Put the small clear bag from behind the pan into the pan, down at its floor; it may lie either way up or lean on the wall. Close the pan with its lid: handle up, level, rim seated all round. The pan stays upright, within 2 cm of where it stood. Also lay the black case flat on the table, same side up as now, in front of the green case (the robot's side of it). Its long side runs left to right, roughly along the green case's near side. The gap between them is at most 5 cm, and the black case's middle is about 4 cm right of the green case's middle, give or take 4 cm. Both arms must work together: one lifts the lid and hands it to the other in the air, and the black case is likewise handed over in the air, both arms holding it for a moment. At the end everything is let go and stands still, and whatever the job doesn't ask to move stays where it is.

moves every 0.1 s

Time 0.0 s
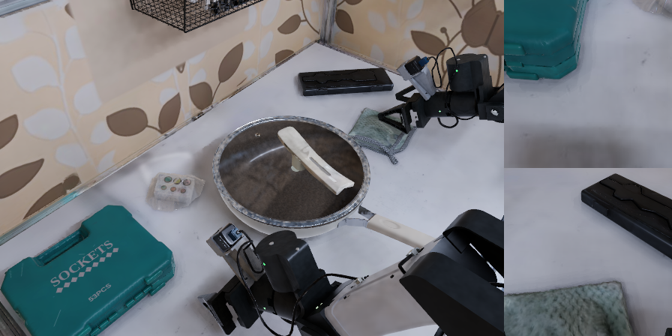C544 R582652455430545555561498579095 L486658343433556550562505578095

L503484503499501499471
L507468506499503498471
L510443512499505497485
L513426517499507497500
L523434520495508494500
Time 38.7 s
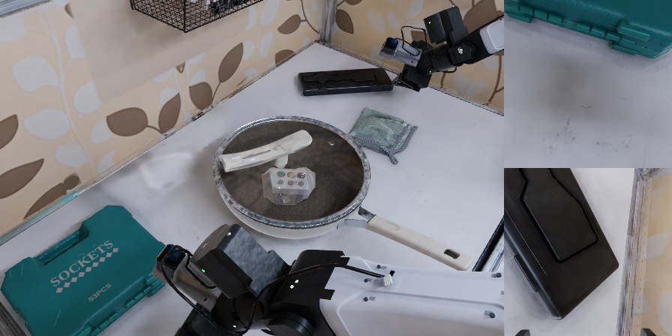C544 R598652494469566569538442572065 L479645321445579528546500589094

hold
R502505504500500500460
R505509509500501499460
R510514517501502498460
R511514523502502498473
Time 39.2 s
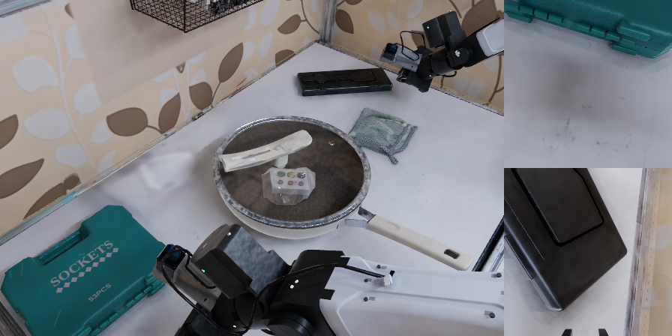C544 R601658495473569567538444574008 L479645321445579528546500589094

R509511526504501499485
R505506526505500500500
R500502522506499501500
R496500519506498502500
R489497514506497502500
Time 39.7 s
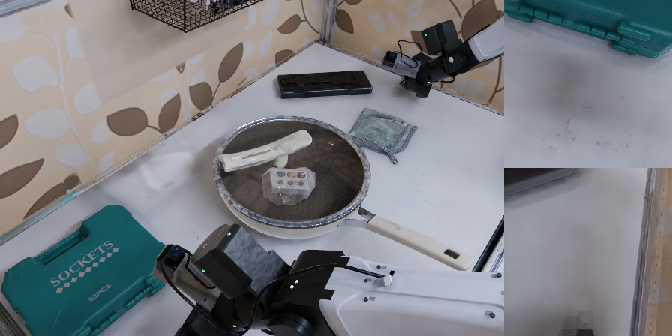C544 R605666501476570567538443573000 L479645321445579528546500589094

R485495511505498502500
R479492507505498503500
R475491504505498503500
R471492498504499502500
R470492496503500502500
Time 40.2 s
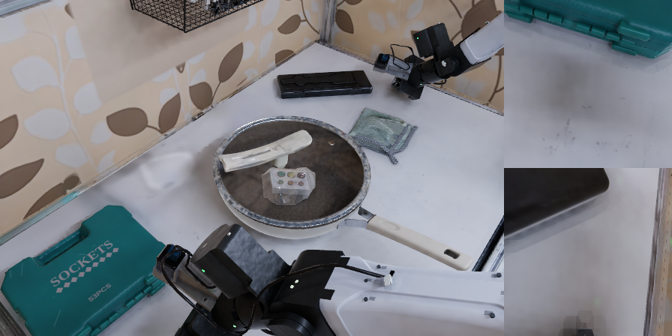C544 R600667501474569568536442573000 L479645321445579528546500589094

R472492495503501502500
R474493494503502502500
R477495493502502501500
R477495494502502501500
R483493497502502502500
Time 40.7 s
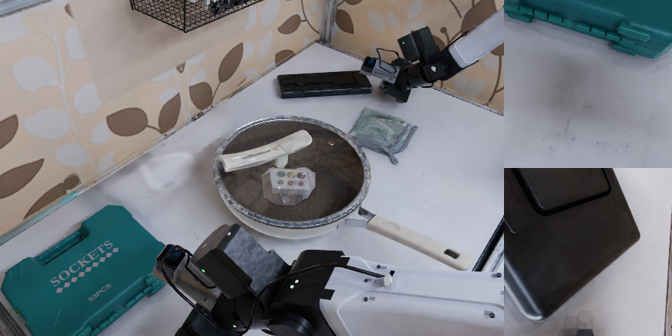C544 R589666497473568569536441572000 L479645321445579528546500589094

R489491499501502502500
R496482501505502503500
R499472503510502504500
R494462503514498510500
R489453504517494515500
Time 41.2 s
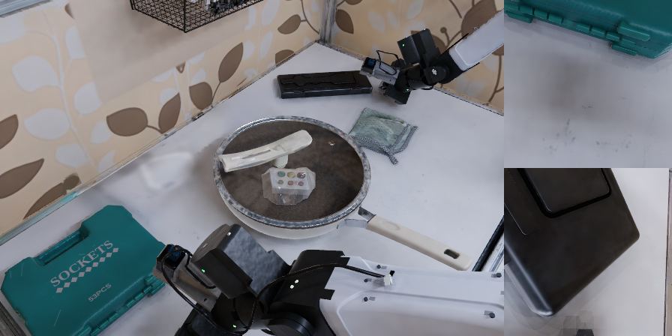C544 R589665495473565571538439570000 L479645321445579528546500589094

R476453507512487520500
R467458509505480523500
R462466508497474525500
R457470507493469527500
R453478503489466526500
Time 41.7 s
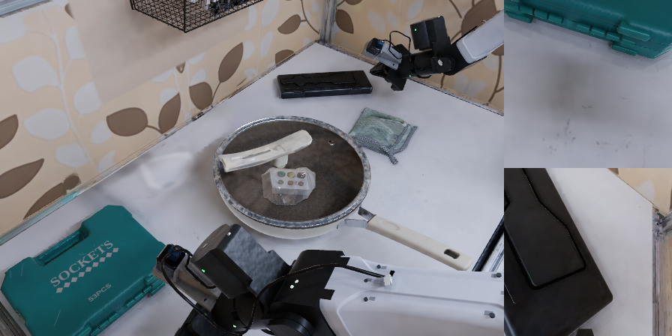C544 R580655500442553561537450578000 L479645321445579528546500589094

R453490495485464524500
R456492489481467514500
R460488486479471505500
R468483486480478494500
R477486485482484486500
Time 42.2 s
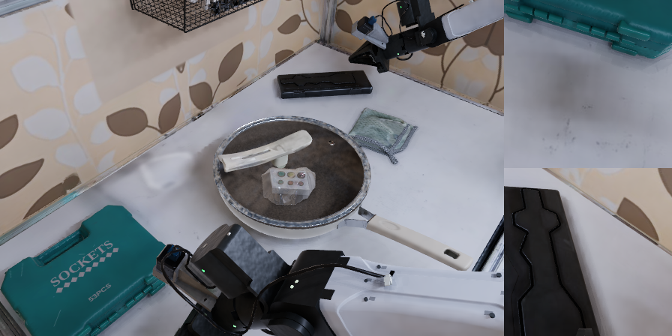C544 R567650504421552533518468593000 L479645321445579528546500589094

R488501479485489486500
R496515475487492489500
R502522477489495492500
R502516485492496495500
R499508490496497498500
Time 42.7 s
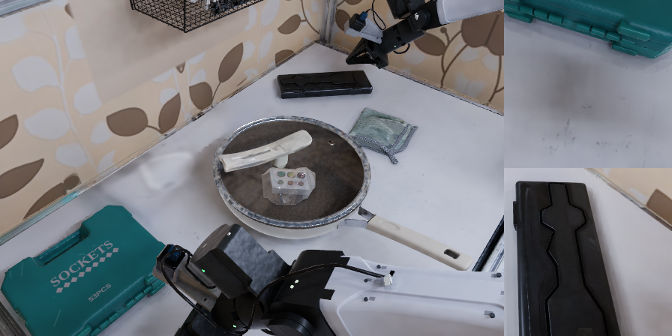C544 R564649501426564520507478597000 L479645321445579528546500589094

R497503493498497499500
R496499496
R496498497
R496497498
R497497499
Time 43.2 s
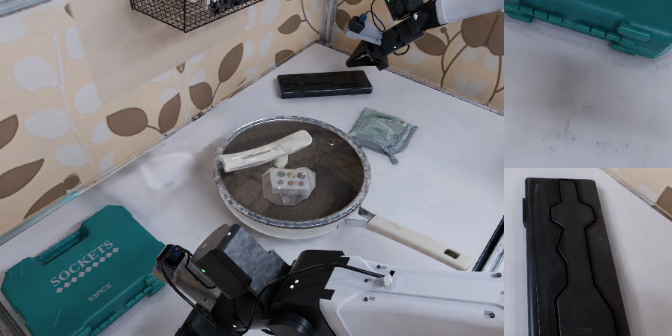C544 R564650499426565517505480598000 L479645321445579528546500589094

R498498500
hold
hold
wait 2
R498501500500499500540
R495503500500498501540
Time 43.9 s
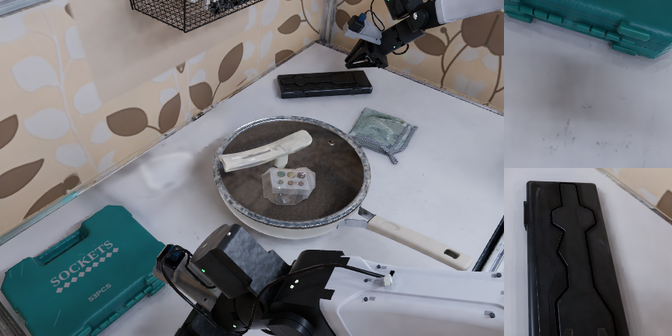C544 R563650499425564517505480598027 L479645321445579528546500589094

R492505499500496501540
R489507498500495501540
R488507497500494501540
R489506497500494501528
R489506496500494501512
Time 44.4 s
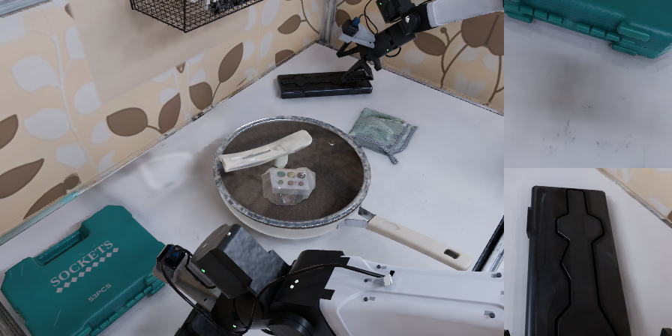C544 R559652499424563512499479598092 L479645321445579528546500589094

R489506496500494501505
R489507496500494501500
R490507496499494501500
R492509496499495501500
R493511497499495501500
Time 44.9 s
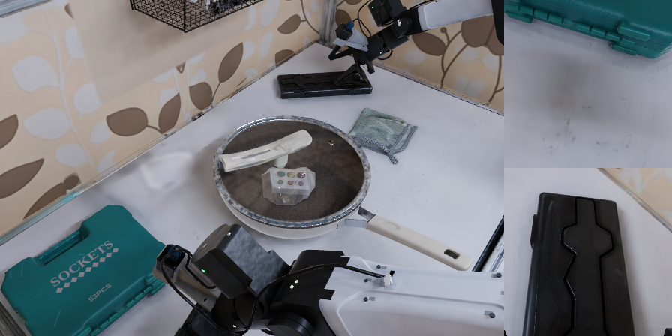C544 R555655499422562507493479598094 L479645321445579528546500589094

R496517497499497500500
R498520498
R499517501
R499513504
R499509506499499501500
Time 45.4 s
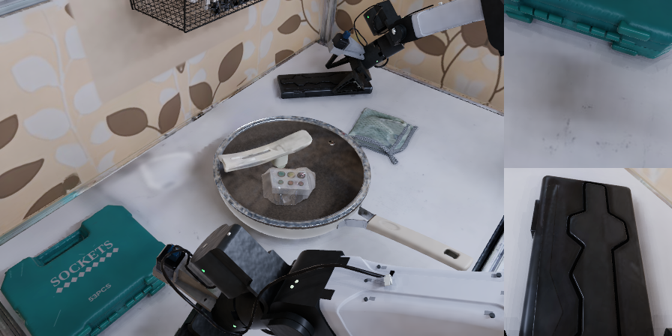C544 R554661498422563505490481598094 L479645321445579528546500589094

R499504509498499501500
R500501509494500500500
R503503505489500499500
R504506502486501498500
R507509501483501498500
